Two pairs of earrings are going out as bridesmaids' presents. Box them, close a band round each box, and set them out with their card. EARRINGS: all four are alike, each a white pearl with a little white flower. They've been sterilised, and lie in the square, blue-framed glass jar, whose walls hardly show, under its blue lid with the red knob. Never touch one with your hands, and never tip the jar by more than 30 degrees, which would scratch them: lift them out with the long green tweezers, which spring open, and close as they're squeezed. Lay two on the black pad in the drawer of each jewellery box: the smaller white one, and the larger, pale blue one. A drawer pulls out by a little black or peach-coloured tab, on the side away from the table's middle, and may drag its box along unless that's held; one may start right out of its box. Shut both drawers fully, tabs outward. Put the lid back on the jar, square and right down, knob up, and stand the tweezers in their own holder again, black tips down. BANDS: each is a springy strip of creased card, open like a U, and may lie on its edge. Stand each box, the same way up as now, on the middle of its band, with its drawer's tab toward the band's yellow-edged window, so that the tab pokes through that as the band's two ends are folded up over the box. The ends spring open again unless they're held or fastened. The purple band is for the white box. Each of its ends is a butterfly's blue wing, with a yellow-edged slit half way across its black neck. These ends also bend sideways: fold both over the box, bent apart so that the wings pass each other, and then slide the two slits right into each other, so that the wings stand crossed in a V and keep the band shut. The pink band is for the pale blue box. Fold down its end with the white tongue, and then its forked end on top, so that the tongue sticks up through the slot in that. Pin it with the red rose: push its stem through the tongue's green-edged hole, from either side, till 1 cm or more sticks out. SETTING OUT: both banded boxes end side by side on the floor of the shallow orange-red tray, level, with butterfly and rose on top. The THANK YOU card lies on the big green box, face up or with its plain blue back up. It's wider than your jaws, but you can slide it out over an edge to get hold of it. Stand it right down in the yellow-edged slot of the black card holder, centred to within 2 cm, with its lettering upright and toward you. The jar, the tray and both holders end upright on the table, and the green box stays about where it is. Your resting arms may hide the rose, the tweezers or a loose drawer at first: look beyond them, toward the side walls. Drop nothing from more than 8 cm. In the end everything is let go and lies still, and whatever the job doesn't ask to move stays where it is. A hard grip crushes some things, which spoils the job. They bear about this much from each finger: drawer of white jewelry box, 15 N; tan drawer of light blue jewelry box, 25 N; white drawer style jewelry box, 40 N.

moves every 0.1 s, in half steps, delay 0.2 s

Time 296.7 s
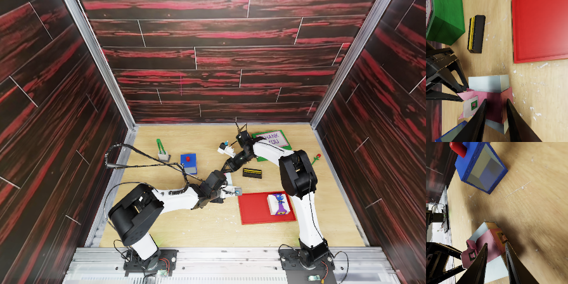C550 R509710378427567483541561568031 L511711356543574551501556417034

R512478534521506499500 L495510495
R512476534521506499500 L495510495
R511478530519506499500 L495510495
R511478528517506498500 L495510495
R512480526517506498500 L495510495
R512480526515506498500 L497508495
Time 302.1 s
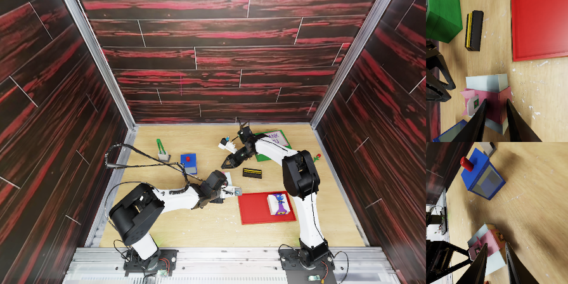C550 R511702384426567491541555573031 L510712356541576551501555417034

R607488501482526481500 L493490488455500499500
R610484506487536480500 L493486488438498498500
R610486512491542479500 L497484489435498497500
R610494514492546477500 L505486489434500493500
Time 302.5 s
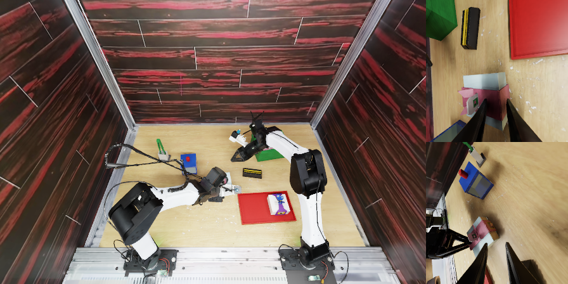C550 R526697388429570497551555566031 L508710355539584538501541409034

R610502514490548477500 L507488487432500492500
R611510508484550475500 L507486487434504491500
R614516501480552474500 L511484490437506490500
R615520501478552474500 L510486494455508490489
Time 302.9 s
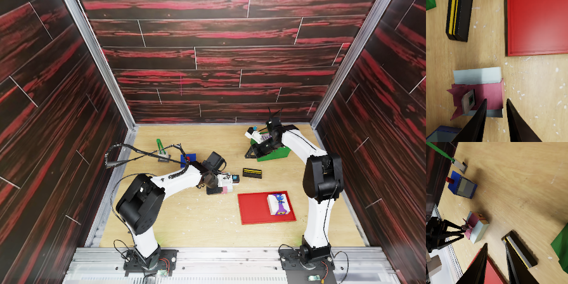C550 R546694390437577511572551547031 L507708355538592506504505400034

R615522501480552474500 L510490503474508489489
R616520506482552475500 L510492509488506489482
R617520504482552475500 L515492522499506489488
R617510510486552474500 L518492536503504488482
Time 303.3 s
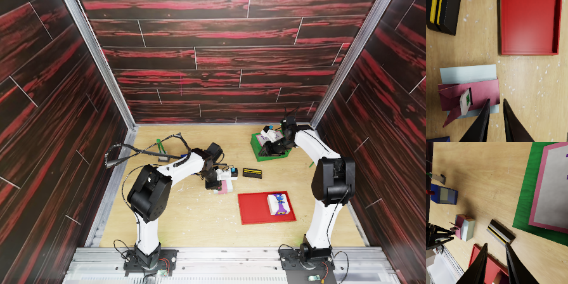C550 R561694391448583519584546527031 L505708353537592490503488401018

R618504516490552475500 L518492542507504487488
R618514516486552474500 L520488540529510483500
R620526517484552475500 L525484538552514476500
R622524517484552475500 L524484535565518472500
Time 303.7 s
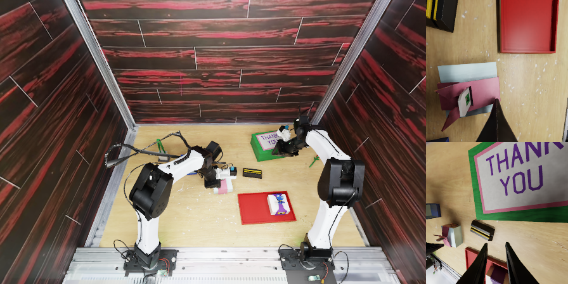C550 R578694392463589525593538502031 L505708355538592488502486401000

R623528513484552475500 L522478541574518472500
R623534512482552475500 L529478549575518472500
R621538511479552476500 L535472555580518471500
R621540511479552476500 L536472553580518471500
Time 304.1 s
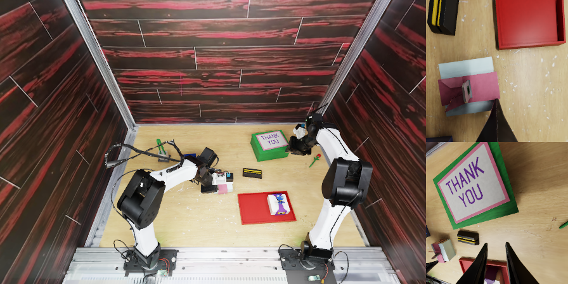C550 R596693394479593530594528478031 L503710353545589505495508400000

R624542510479554476500 L534472550580518471500
R623548505480554474500 L533474546578518471500
R623552503480554474500 L532474544577516473500
R623558503482554475500 L527484538574516476500
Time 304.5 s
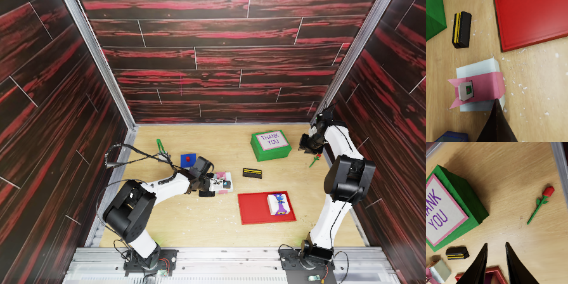C550 R615695397497596527586516452031 L503710355557577529490541409000

R625560504482554475500 L522494533572516479500
R617572510486550476500 L515492529568516478500
R605580517492544477500 L510492525566514478500
R569602506492530483500 L507496522566514478500
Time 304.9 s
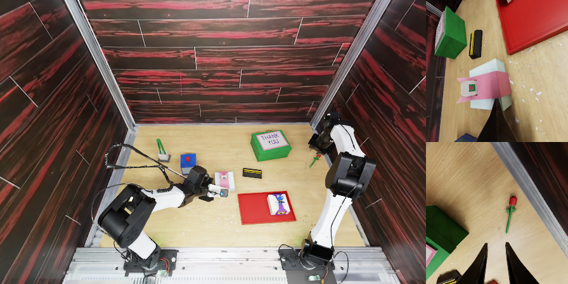C550 R632700398512597521574505433031 L505710357568559545489568427000

R540614498491518487500 L506498516563514479500
R517594498492510492500 L501500513547510485500
R507570504494506492500 L499498510529506493500
R503526511498502493500 L496502509515500498500
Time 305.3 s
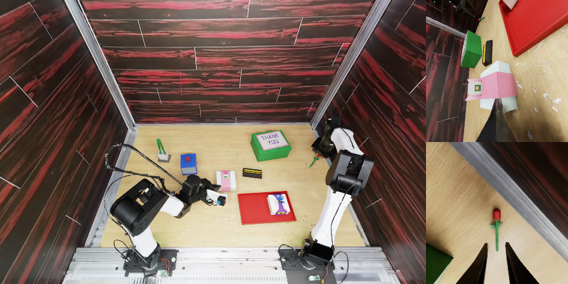C550 R636710398517597518569501427031 L506710358576539552493585447000

R497500510501498496500 L493506511506496500500
R499500504 L494506509504494499500
R501502504 L494506509504494501500
R501502504 L496500514504496499500
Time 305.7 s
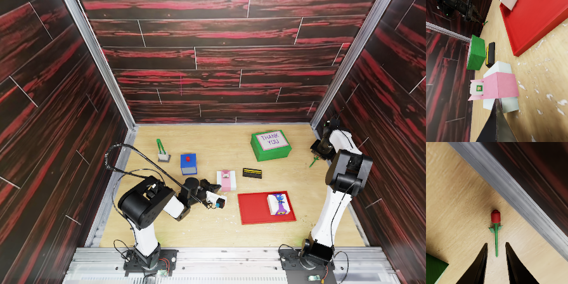C550 R636711398517597519569502427031 L506710358577536553493587451000

R501502504 L500496516507496498500
R501502504 L500496516507496498500
R501502504 L500496516507496498500
R501502504 L498496516506496500500
R503502505 L498496516506494500500
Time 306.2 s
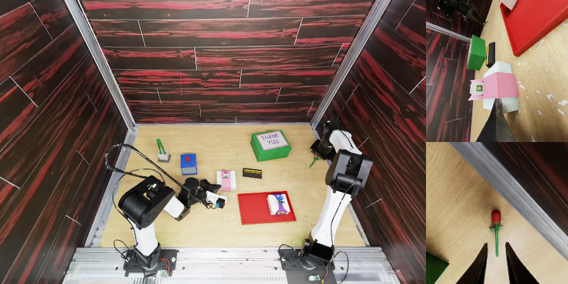C550 R636711398517597519569502427031 L507710358577536553493587451000

R503502503 L498496516506494500500
R504502501 L498496516504496499500
R504504499 L500496516504496499500
R502506499 L500496516504496499500
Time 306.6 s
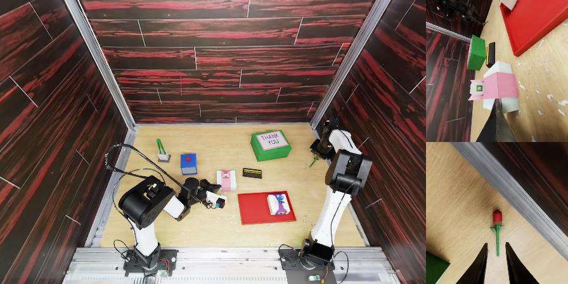C550 R636710399518597519569502428031 L507710358577536553493587451000

R504506499 L498496516506496500500
R502506501 L498496516506496500500
R502506501 L498496516506494500500
R502506501 L498496516506494500500
R504506501 L498496516504496499500
R502504501 L498496508502498499500
R502506501 L498498499500500500500
R502506499
R502506499
R502506499
R502506499
R502506499
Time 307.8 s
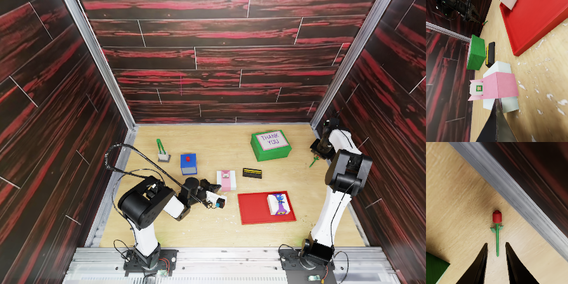C550 R636710399518596519569501428031 L506710358576537553492587451000

R502506499
R502506499
R502506499
R500506500
R500506500
R500506500
R500506500
R500506500
R500506500
R500506500
R500506500 L504478507505500497500
R500508500 L509458513507500496500
R500508500 L514450518507500496500
R500508500 L521444524507500496500
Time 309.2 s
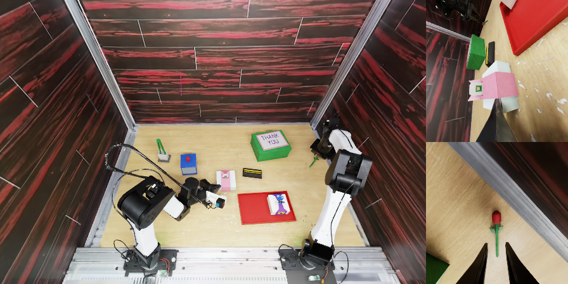C550 R637710399519596519569501427031 L506710358576538553492586450000

R501508498 L529454532509498496500
R498508499 L535466534509498498500
R498508499 L536466534512498495500
R499508498 L535462534515498491500
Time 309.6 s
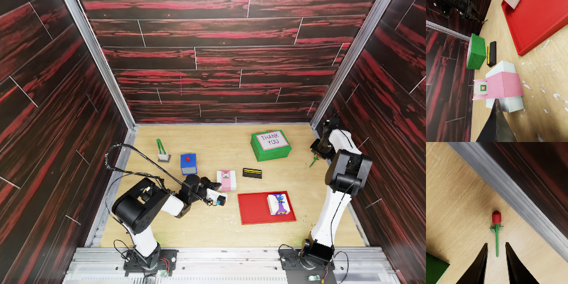C550 R637710399519596519569501427031 L507707361575539554491586449000

R499508498 L526482519512500493500
R501508498 L517496506510502494500
R499508498 L515496506508504492500
R498508499 L513492505509504490500
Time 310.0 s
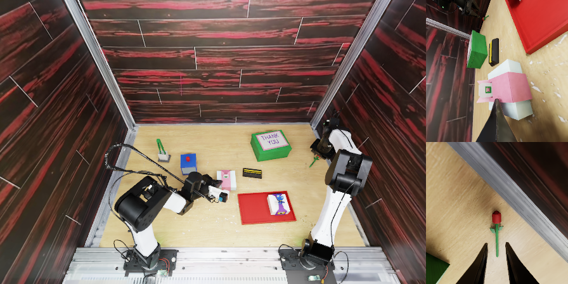C550 R637710399519596519569501427031 L508709363574540554491585449000

R501508498 L514494504508504492500
R501508498 L515500500506506491500
R499508498 L515500500506506493500
R499508498 L513500497503506495500
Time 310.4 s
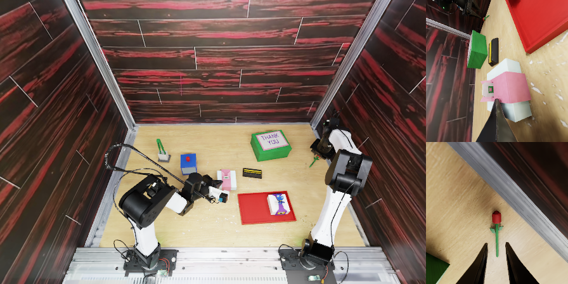C550 R637710399519596519569501427031 L509709364575537555493587451000

R498508499 L510500494
R501508498 L508500492498504499500
R499508498 L508500492
R499508498 L508500494
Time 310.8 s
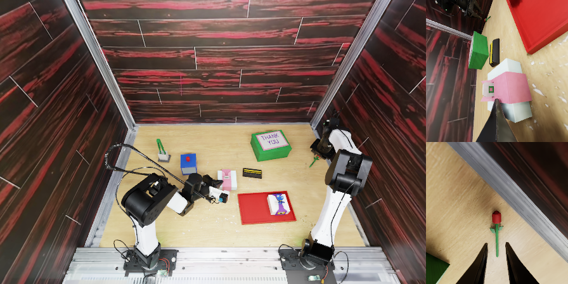C550 R637710399519596519569501427031 L509709364575536555493587452000

R499508498 L508500494
R500508500 L508500492
R501508498 L508500494
R501508498 L508500494
R498508499 L508500492
R501508498 L508500494
R498508499 L508500492
R498508499 L508500492
R501508498 L508500494
R499508498 L508500494
R498508499 L508500492
R500508500 L503500497
R499508498 L498500499500500500500
R499508498
R499508498
R500508500
R499508498
R501508498
R499508498
R499508498
R499508498
R499508498
R501508498
R501508498
R499508498
R499508498
R497524497 L503488503
R494542498500500500500 L506478508499500502500
R491552496 L506470508
